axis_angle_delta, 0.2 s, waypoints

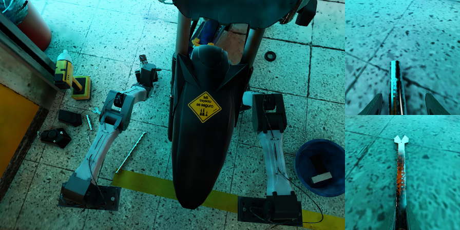R 415 -131 15, -12 81 -58, 99 14 -1, 15. L 628 211 17, 77 19 -61, 25 -97 1, 60. Camera 57 -8 1165, 28 5 -96, 7 -100 -3

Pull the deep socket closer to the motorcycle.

right position: 1.0 -0.2 3.1; rotation: -0.97 -0.01 -0.22 0.9; gripper: 0.0
left position: 0.0 1.6 0.0; rotation: 0.52 -0.06 0.85 2.8; gripper: 6.0
